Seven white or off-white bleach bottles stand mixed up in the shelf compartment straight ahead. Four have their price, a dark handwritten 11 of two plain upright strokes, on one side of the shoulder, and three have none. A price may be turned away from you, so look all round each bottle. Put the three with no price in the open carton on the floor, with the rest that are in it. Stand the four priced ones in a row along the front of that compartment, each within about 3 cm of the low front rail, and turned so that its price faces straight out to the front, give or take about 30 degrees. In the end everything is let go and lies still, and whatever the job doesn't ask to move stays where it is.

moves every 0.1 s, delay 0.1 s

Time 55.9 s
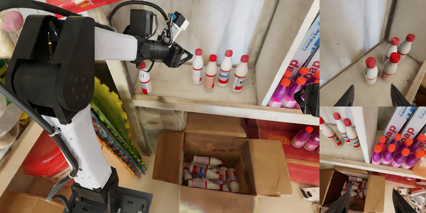C550 R580593328503565576600501495060 L513598390577545546552498415052

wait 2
L511507509
L521514517
L518514514
L522515510
L524510513
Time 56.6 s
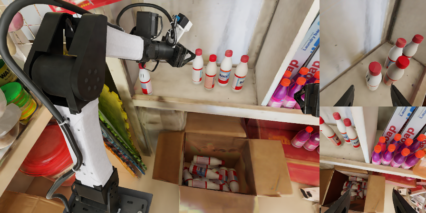C550 R580593328503565576600501495060 L517603395578544545551497414052

L525510515
L523513512
L516511509
L512506507
L508503504
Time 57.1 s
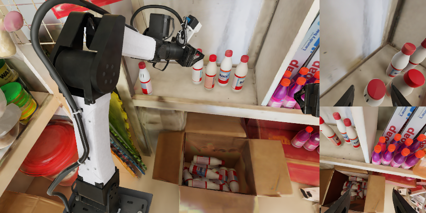C550 R580593328503565576600501495060 L524607400578544544551497414052

L506501502
L505501500
L505501500
L505501500502499501493
L504501500501499500493
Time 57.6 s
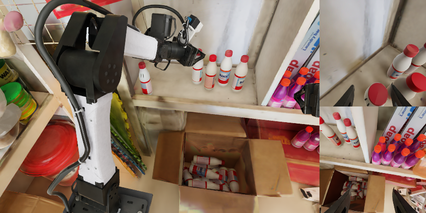C550 R580593328503565576600501495060 L525607401577544546552498414051

L501503500500499500486
L499504499499499501486
L499503499500500501486
L500503498500500500486
L500503498500500500486
